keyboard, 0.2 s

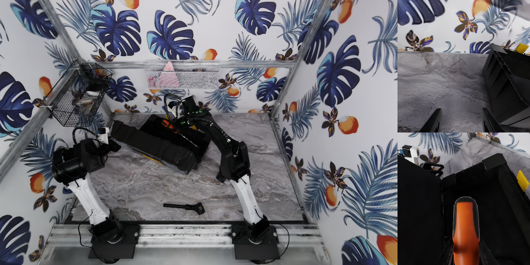R -149 693 594, -76 62 22, 54 39 75, 26. L -465 812 614, 44 19 88, 88 -26 -38, 50. Camera 894, 0 78 63, 100 0 0

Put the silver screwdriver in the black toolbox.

R> a10 f40 s4 k2 q4 x22 L> x1
